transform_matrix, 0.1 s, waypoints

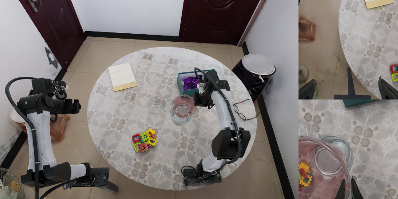R 343 -302 210, 25 12 -96, -5 -99 -14, 7. L 271 356 319, 47 -1 -88, 3 -100 3, 92. Camera -136 -34 980, 56 0 -83, -2 -100 -2
right matrix: 0.966 -0.047 0.255 0.343 -0.081 -0.989 0.125 -0.302 0.246 -0.141 -0.959 0.210; gripper: 0.007
left matrix: 0.881 0.025 0.473 0.271 0.036 -0.999 -0.013 0.356 0.472 0.029 -0.881 0.319; gripper: 0.092

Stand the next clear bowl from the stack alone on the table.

right matrix: 0.965 -0.048 0.256 0.311 -0.082 -0.989 0.126 -0.336 0.247 -0.143 -0.958 0.217; gripper: 0.000
left matrix: 0.880 0.025 0.474 0.271 0.036 -0.999 -0.013 0.356 0.473 0.029 -0.880 0.319
